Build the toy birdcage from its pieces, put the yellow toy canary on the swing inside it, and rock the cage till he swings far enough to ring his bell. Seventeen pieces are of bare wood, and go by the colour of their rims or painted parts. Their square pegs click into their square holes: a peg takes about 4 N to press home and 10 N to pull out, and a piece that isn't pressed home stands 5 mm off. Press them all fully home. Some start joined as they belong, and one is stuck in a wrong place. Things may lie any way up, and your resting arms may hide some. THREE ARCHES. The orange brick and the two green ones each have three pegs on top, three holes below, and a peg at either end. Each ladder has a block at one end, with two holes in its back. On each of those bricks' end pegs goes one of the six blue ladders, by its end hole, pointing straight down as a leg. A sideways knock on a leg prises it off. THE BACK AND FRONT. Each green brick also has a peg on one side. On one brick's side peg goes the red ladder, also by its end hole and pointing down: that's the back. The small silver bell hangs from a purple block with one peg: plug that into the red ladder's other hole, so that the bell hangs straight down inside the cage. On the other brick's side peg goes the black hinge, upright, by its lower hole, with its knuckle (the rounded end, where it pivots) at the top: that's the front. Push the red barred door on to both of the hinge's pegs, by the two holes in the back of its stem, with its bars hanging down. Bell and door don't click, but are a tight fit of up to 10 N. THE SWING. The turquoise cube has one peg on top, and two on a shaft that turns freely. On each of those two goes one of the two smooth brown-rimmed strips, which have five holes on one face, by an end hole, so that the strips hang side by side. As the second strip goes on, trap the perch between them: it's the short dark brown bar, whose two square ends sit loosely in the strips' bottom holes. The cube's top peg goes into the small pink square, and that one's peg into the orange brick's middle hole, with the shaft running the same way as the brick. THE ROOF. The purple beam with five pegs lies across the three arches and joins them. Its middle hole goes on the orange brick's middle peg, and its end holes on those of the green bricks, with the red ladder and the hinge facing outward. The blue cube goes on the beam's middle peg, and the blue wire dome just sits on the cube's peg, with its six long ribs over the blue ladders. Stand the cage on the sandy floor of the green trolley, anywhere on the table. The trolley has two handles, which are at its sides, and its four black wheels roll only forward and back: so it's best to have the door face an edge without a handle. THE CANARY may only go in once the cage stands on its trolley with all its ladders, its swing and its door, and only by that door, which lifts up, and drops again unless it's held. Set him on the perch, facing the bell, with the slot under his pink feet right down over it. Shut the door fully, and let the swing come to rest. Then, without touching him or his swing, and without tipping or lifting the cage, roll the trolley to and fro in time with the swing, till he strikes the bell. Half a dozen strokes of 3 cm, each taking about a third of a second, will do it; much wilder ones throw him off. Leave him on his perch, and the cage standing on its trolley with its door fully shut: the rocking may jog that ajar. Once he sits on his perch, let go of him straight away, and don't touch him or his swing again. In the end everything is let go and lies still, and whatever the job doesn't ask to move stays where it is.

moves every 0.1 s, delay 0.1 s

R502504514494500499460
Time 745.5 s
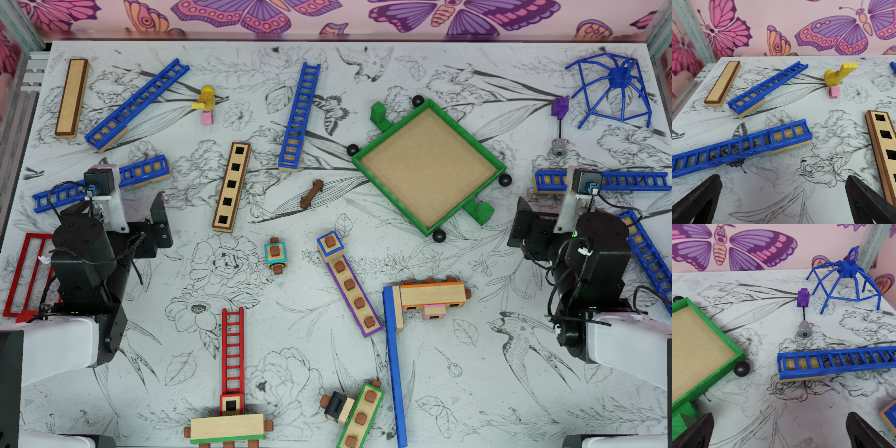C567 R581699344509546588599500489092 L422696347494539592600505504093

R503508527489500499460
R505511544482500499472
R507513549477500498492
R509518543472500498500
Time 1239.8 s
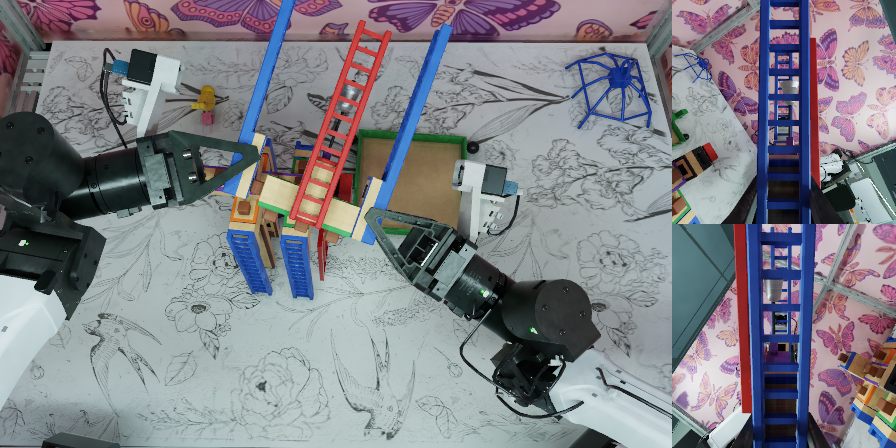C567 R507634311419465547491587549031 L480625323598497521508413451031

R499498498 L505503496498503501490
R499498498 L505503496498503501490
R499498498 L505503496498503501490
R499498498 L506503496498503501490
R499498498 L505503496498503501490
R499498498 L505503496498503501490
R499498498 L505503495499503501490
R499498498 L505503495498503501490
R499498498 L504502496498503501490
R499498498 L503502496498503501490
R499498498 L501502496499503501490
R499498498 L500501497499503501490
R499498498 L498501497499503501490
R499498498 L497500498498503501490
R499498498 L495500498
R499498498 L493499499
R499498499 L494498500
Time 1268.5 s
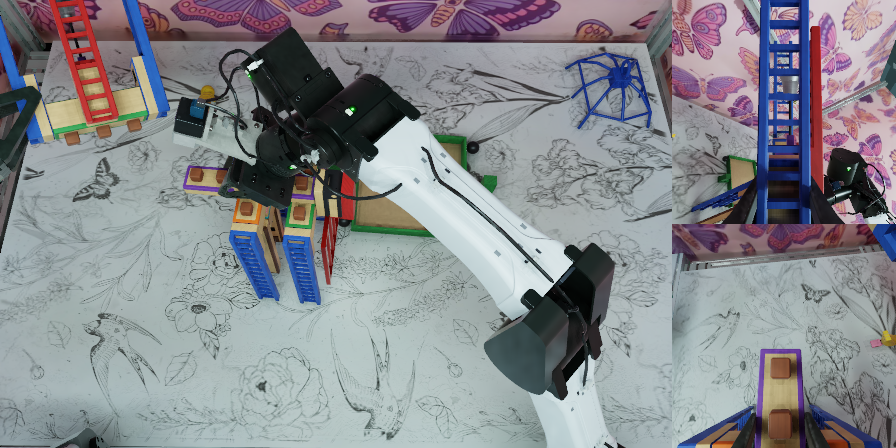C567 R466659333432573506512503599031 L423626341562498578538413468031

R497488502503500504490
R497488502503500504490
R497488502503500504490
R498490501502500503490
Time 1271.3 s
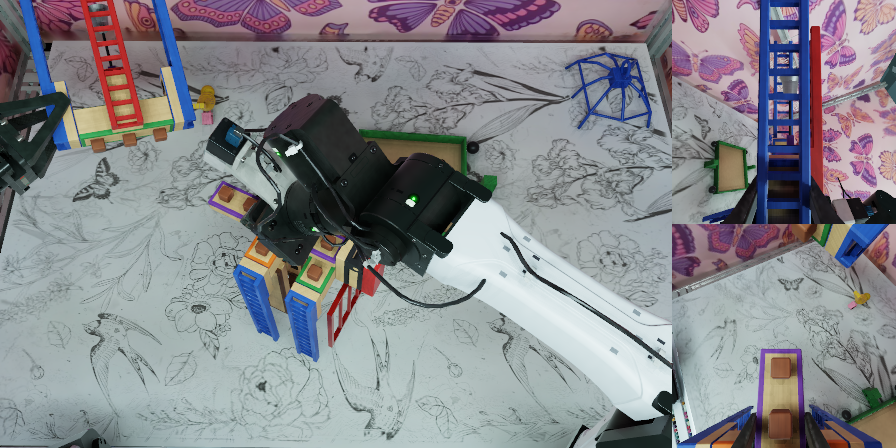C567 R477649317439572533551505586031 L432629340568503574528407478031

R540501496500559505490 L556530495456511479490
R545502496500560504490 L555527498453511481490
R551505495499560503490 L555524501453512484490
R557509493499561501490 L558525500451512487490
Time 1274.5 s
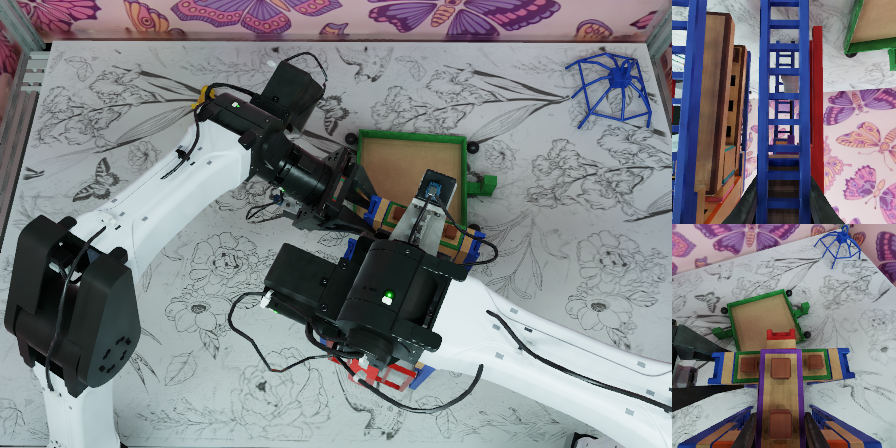C567 R521654310529569566591501460031 L514673324580551469536500593031

R504501499
R504501499
R502502499 L501498501
R501502499
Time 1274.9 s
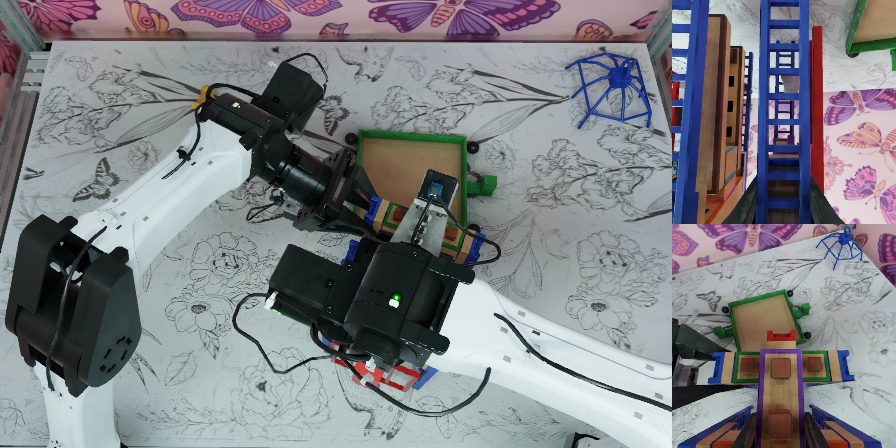C567 R522654309528569567592501461031 L514673324580550468536501593031

R500502499
L501499501
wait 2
R501503502
R502504504499499501490
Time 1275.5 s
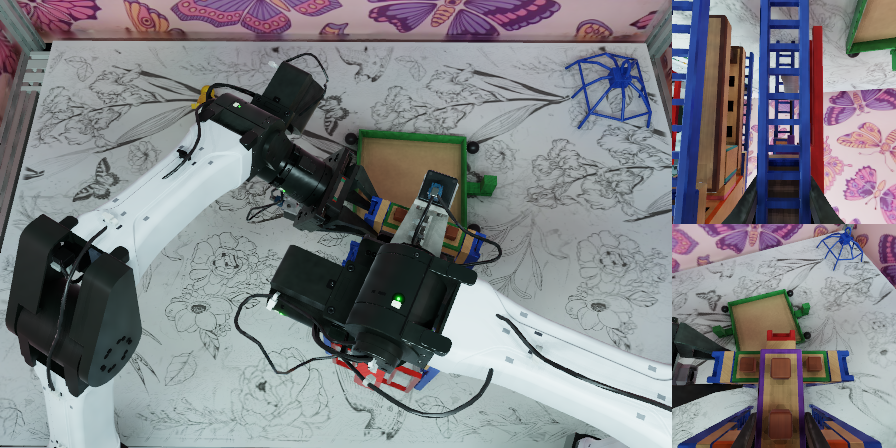C567 R522654309527569567592500462031 L514673323580550468536501593031

R503505506
R503504506498498501490
R501503505
R498502503
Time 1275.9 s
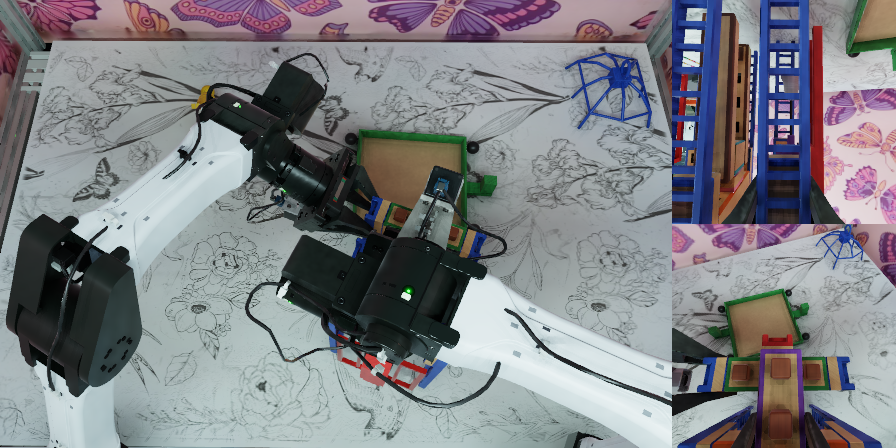C567 R524656311527570566592500462031 L514673323580550468537501593031

R497501501
R497501500
R497501500
R498500500
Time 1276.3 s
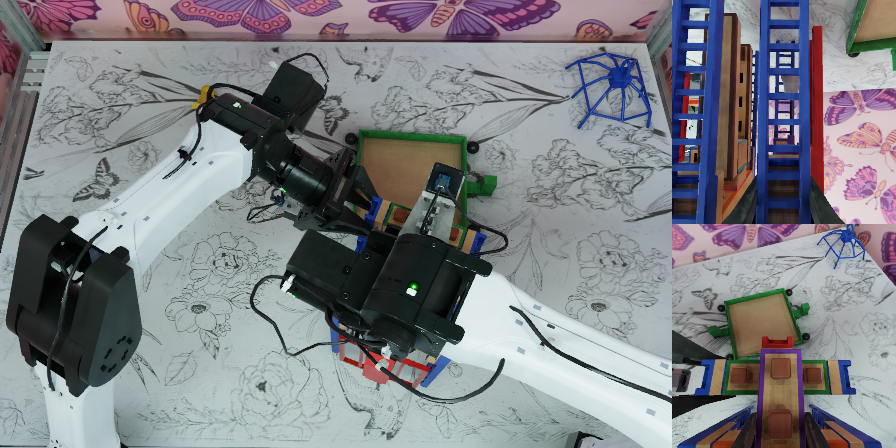C567 R524656312527571566593499463031 L514673323580550468537501593031

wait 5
R498500499
R497499499
R497500499
R498499500
R498499500
R498499500
R497499500
R497499500
R498499500
R498500500
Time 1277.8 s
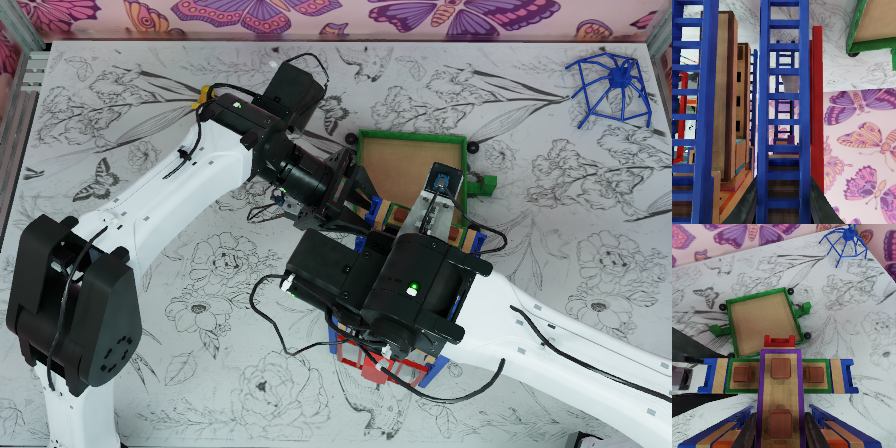C567 R524656312526571566593500463031 L514673324580550468537501593031

hold
hold
hold
hold
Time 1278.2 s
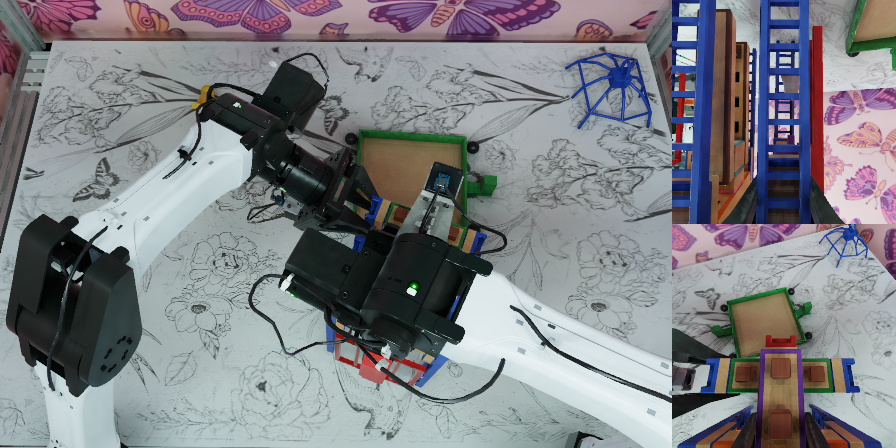C567 R523656312526571566593501463031 L514673324580550468537501593031

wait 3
R500501500501500499490
R500502500
R500502500
R501502501
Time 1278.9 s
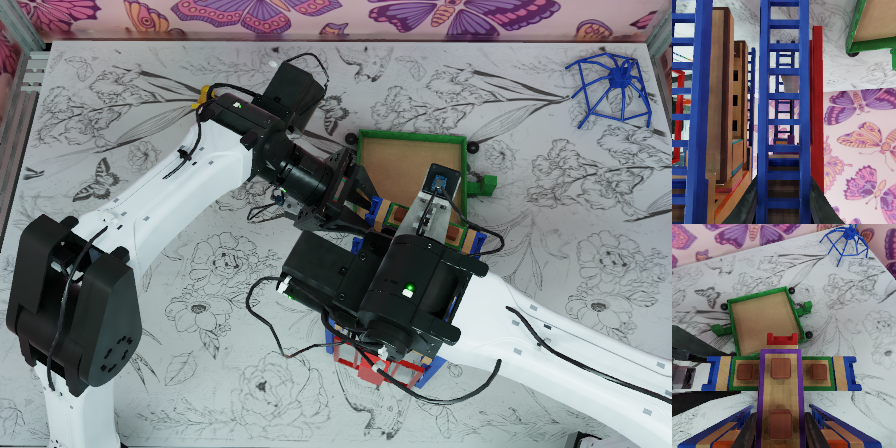C567 R523656311526571566593501463031 L514673324580550468537501593031

R501502501
R501502501
R501502501
R501502501
R501502501
R501501501
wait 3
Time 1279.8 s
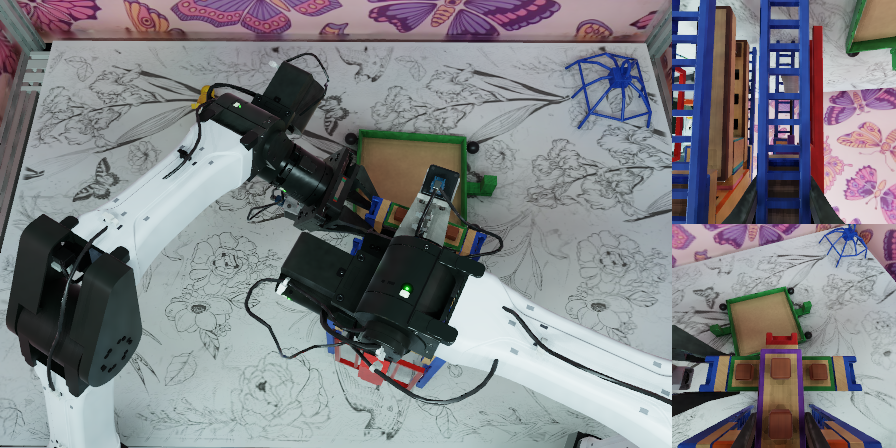C567 R523657311527571566593500463031 L514673324580550468537501593031

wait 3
R501502500
R501503501
R501503501
hold
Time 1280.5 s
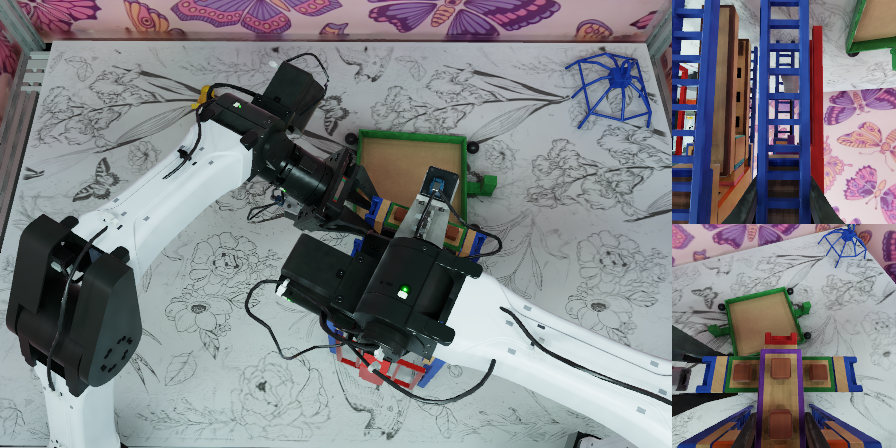C567 R523658312527570566593499463031 L514673324580550468537501593031

hold
R501498501
R501498500
R502498500
R501498500
R501498500
R501498500
R501498500
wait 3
R500502499499500501490
R500507498498500500490
R498516492493499501490
R497524487488499501490
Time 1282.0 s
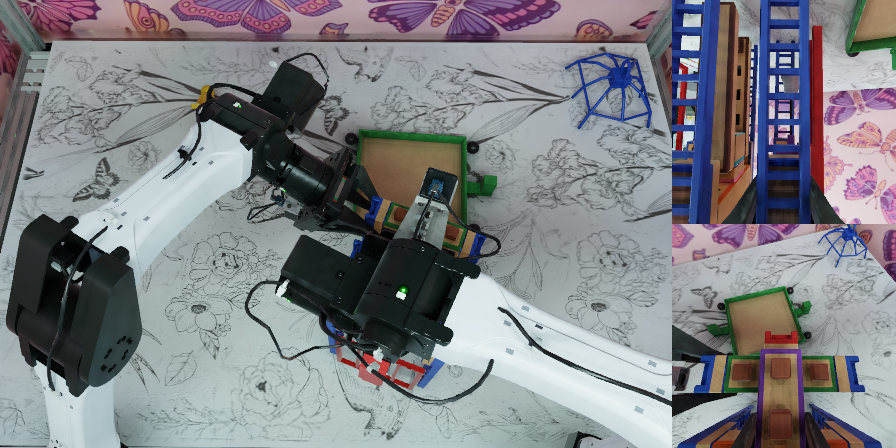C567 R523658312527570566593499463031 L514673324580550468537500593031

R496529482484499502490
R494534478480499502490
R494532478480499502490
R495529480482499501490
